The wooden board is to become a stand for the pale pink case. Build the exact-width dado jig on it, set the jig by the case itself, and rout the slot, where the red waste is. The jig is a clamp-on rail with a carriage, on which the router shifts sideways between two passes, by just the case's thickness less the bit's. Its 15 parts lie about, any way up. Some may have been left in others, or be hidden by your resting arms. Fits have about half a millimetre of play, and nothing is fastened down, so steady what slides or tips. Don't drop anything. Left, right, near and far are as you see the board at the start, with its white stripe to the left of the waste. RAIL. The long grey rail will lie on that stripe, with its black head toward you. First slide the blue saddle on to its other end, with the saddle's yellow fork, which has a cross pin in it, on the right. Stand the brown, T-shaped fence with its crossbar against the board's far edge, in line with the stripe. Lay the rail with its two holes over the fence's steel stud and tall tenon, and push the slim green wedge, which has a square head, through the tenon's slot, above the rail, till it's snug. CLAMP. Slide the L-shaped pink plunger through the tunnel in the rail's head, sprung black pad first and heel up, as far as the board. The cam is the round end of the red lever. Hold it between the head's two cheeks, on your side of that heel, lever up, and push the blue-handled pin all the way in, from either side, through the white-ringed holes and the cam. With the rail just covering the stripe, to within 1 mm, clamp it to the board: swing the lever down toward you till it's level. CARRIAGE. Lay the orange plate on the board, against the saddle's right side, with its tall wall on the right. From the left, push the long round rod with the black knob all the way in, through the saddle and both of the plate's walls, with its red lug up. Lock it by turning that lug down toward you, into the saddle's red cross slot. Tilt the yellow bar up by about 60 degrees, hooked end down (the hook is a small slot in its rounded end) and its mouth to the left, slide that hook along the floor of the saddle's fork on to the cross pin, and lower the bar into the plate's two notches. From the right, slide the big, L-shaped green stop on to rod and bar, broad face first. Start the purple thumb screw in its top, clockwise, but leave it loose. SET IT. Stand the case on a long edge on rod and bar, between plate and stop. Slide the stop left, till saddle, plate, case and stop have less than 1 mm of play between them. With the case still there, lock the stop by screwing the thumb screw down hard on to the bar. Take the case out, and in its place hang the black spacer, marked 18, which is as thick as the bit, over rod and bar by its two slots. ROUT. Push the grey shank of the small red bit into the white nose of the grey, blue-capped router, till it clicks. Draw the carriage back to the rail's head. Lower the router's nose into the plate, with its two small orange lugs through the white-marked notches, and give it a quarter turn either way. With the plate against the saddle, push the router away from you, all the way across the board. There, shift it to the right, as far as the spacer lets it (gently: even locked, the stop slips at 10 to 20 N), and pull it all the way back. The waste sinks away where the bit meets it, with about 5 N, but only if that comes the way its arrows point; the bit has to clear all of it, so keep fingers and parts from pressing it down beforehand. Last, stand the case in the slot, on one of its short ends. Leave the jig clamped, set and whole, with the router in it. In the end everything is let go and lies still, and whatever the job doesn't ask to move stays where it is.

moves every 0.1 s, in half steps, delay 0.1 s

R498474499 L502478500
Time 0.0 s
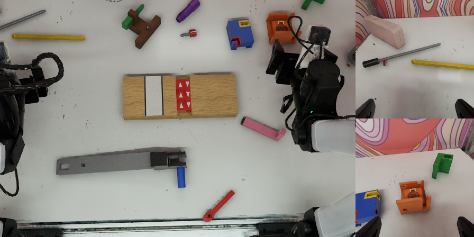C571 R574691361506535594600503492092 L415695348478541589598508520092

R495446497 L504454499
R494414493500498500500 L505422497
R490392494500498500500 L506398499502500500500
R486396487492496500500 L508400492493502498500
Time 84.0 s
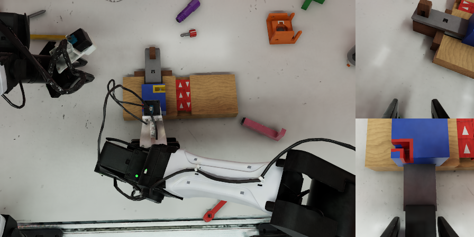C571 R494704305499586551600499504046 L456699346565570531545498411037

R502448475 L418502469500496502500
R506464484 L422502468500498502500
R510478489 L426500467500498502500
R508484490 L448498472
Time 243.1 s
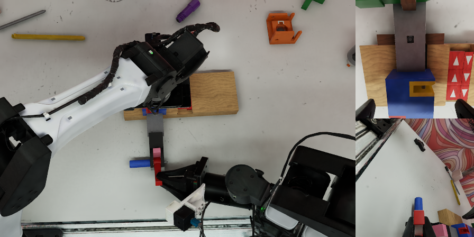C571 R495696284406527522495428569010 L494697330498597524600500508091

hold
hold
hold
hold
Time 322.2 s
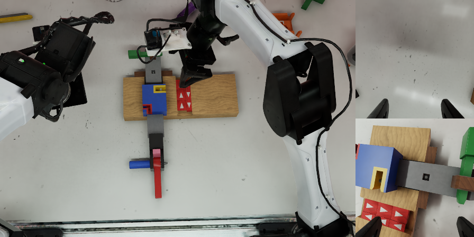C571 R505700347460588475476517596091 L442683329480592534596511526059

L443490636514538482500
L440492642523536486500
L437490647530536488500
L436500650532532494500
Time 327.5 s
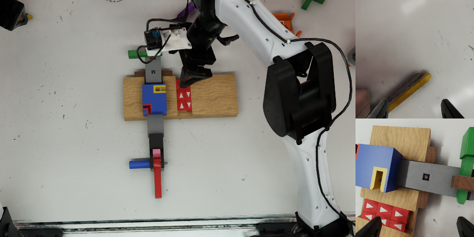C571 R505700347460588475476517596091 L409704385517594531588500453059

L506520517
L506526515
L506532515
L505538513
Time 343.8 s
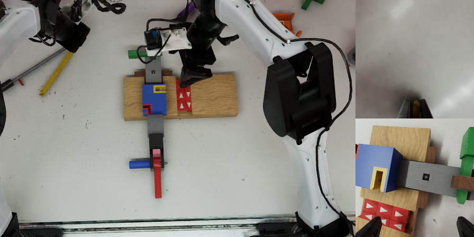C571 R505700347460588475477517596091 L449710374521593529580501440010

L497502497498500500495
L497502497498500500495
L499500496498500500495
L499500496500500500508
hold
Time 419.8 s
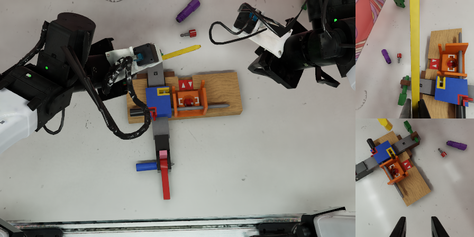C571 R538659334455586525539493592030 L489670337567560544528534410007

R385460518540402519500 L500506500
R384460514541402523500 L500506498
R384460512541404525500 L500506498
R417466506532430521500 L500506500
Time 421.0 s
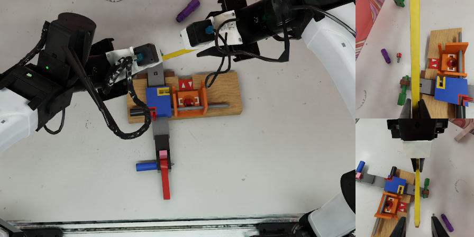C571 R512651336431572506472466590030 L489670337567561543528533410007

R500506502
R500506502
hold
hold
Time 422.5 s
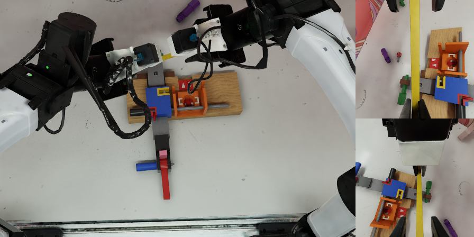C571 R507657336432573506472467590030 L489670337566561543528533410007

R489516505503504497500
R495514503503504497500
R497512503501504496500
R501508504501504496500
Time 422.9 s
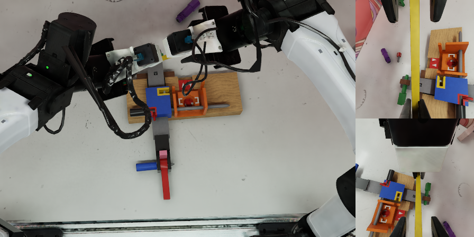C571 R505658336432573506472466590030 L489670337566561543528533410007

R501506504501504498500
R501506504
R501506504
R500506502
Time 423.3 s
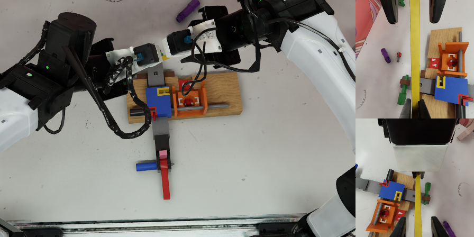C571 R505658336432573507473466590030 L489670337566561543528533410007

R500504500
hold
hold
hold
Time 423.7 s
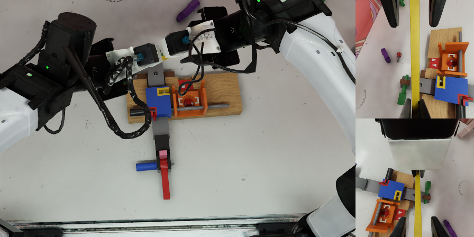C571 R505659337433574508473467590030 L489670337566561543528533410007

hold
R500498498502500500470
R500498498502500500470
R500496498500500500489
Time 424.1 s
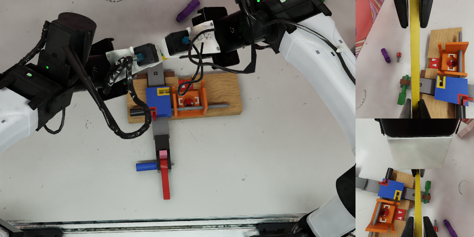C571 R505660337433574508473467590010 L489670337566561543528533410007

R500496500502500500494
R500496500502500500494
R500496500502500500494
R502496500
R500496500
R500496500
R502496500
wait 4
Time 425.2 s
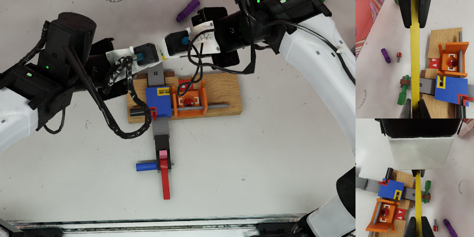C571 R505660337434574508474466590007 L489670337566561543528533410007

hold
L500502498500500500517
L500502498500500500517
L484490494500498500514
L470480487
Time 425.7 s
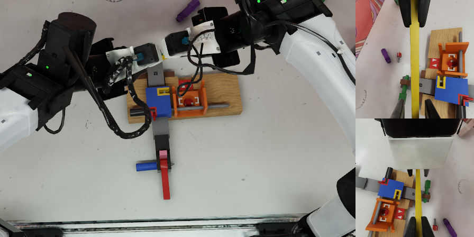C571 R506659337434574509474466590007 L489670337566561543528533410022

L455466476
L446452466
L461464468
L479486474
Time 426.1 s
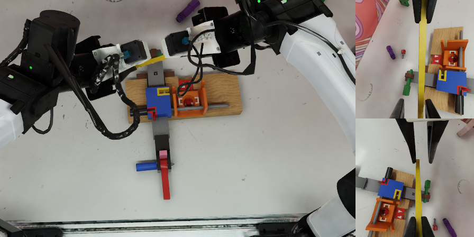C571 R506659337434574509474466590007 L484666336565560546531534411023

L493504481494504501500
L495508487494504501500
L495504489
L496502491
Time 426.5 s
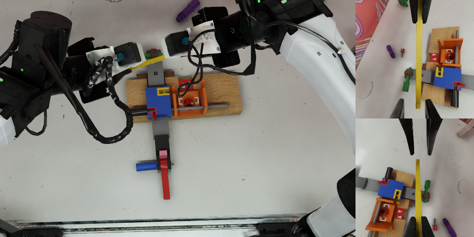C571 R506659337434574509474466590007 L482664334566561545530534411023

L497500495
L499498496
hold
hold
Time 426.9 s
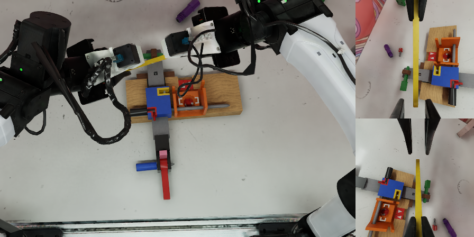C571 R506659337434574509473466590007 L482664333566562543529532410023

hold
hold
hold
hold
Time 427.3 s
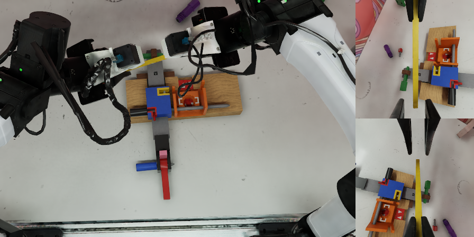C571 R505659337433574508473466590007 L482664333566561543529532410023

hold
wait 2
R514508499491508488494
R528516497481516474494
R547524497473526457494
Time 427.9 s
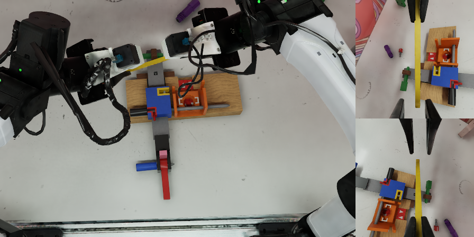C571 R506659336435575507473468591007 L482664333566561543529533410023

R560534500467536442494
R576550492460540429494
R587560485457542418494
R570550483468532436494
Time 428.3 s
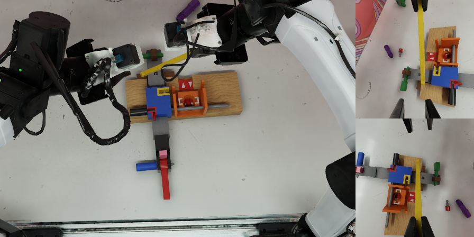C571 R513661337454589504481485597007 L482664333566561543529533410023

R551536483478522454494
R535522485487514472494
R521512495494508483494
R513510501497506488494
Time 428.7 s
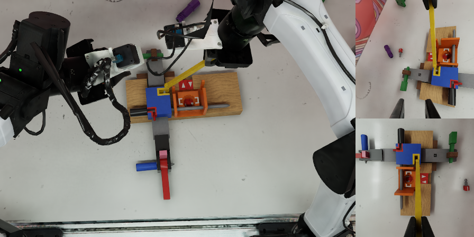C571 R519665335471596498489499599007 L482664333566561543529533410023

R509508504498504490494
R505508505498504492494
R503506503
R500506500
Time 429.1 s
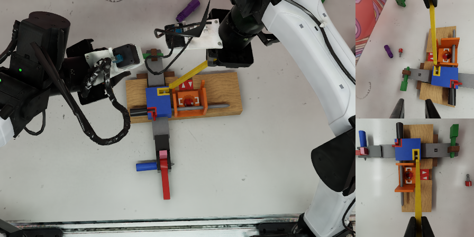C571 R520666335475597498491500600007 L482664333566561543529533410023

hold
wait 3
R500504498
R499508496500498502494
R499508496
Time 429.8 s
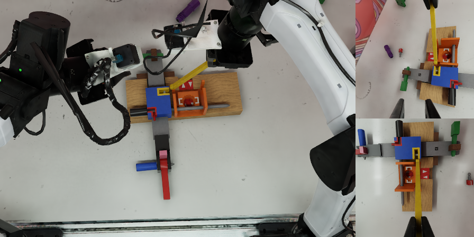C571 R520667335476597498491500600007 L482664333566561543529533410023

R499508496
R498500499
R498498499
R497498497
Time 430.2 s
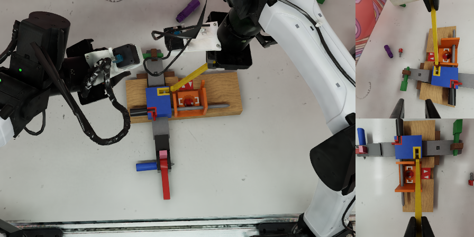C571 R520668335477597497491501600007 L482664333566561543529533410023

R497498497
R497496497
R498492499
R498490499
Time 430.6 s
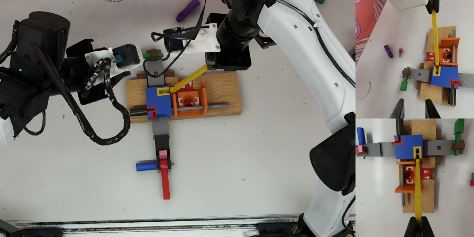C571 R520669335477597496491501600007 L482664333566561543529533410023

R500490498
R499492496
R499494496
hold
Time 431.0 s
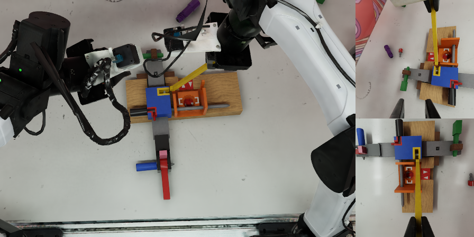C571 R520668335476597498491500600007 L482664333566561543529533410023

hold
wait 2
R500506500
R500512500
R500516500
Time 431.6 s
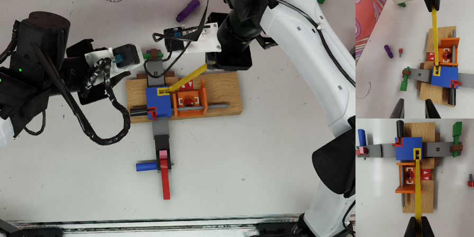C571 R520668334476597497491500600007 L482664333566561543529533410023

R500516502501498498494
R499508504
R500508502
R500512502
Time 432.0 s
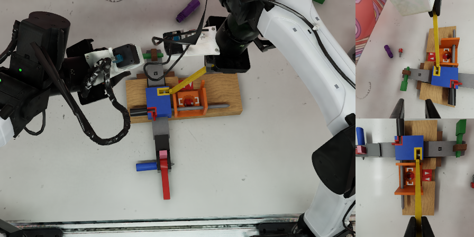C571 R520671334476597497490501600007 L482664333566561543529533410023

R502516501
R502510501
R502502501
R504498501
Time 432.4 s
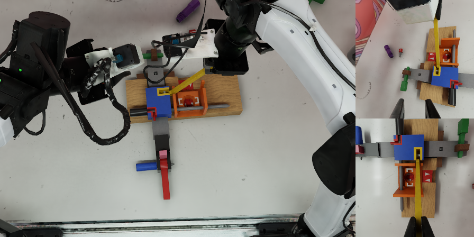C571 R519673334476597497490501599007 L482664333566561543529533410023

R504498501
R504498501
R504498501
R504498501
R504500501
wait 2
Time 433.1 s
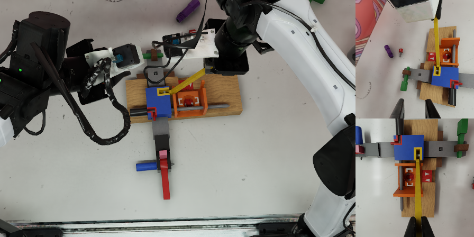C571 R520672334476597497490500599007 L482664333566561543529533410023

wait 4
R498504500
R494506501
R490508500
R485510499
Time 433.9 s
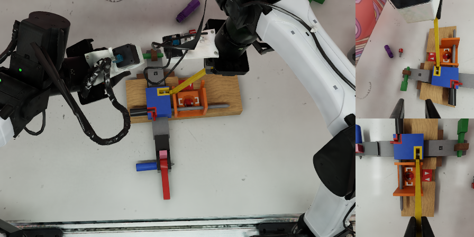C571 R520673334477597498489500599007 L482664333566561543529533410023

R484508500
R482506500
R482506500497504503494
R475506500
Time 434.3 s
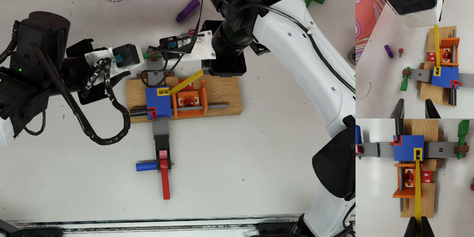C571 R519673334477597499488499599007 L482664333566561543529533410023

R471506501497502503494
R469506501
R471506501495502505494
R478508503495502505494
